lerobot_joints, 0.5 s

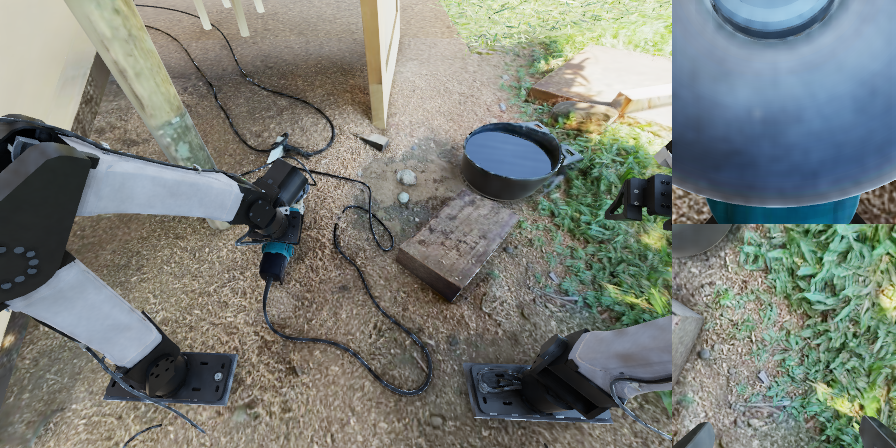R joints -44 82 70 -59 -10 -28, 250 -505 188, 36 -9 -93, -25 -97 -1, 88. L joints -35 94 47 -20 -15 -28, 306 157 49, 44 2 -90, -6 -100 -5, 58. Camera -78 4 586, 61 4 -79, 4 -100 -2
{"right_j1.pos": -44.1, "right_j2.pos": 81.9, "right_j3.pos": 70.2, "right_j4.pos": -58.7, "right_j5.pos": -9.9, "right_j6.pos": -27.6, "right_grip.pos": 96, "left_j1.pos": -34.9, "left_j2.pos": 94.4, "left_j3.pos": 47.2, "left_j4.pos": -20.5, "left_j5.pos": -15.1, "left_j6.pos": -28.0, "left_grip.pos": 63}

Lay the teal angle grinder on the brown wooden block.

{"right_j1.pos": -44.1, "right_j2.pos": 81.9, "right_j3.pos": 70.2, "right_j4.pos": -58.7, "right_j5.pos": -9.9, "right_j6.pos": -27.6, "right_grip.pos": 97, "left_j1.pos": -34.7, "left_j2.pos": 91.0, "left_j3.pos": 51.7, "left_j4.pos": -29.4, "left_j5.pos": -14.6, "left_j6.pos": -27.7, "left_grip.pos": 20}
